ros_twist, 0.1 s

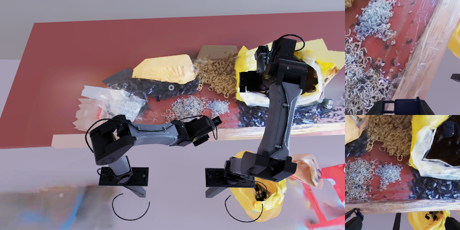R 276 -274 306, 48 -1 -88, 0 -100 1, 92. L 193 -108 71, 48 -40 -78, -84 -48 -26, 41. Camera -179 13 939, 46 1 -89, 1 -100 0

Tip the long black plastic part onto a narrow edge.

right_twist: {linear: {x: 0.000, y: 0.000, z: 0.000}, angular: {x: 0.00, y: 0.00, z: 0.00}}
right_gripper: {position: 0.092}
left_twist: {linear: {x: 0.005, y: -0.078, z: 0.002}, angular: {x: 0.65, y: -0.06, z: 0.05}}
left_gripper: {position: 0.037}
